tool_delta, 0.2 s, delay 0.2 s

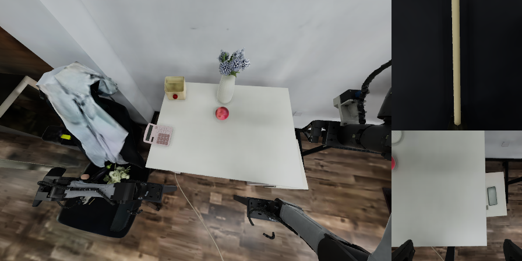R 370 419 159, 7 89 46, 99 0 -14, 93. L -761 1030 -37, -15 96 -22, -75 3 66, 1. Camera 741, -6 92 39, 100 7 0

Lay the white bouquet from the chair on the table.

R500500500500500500501 L554496426496503500499
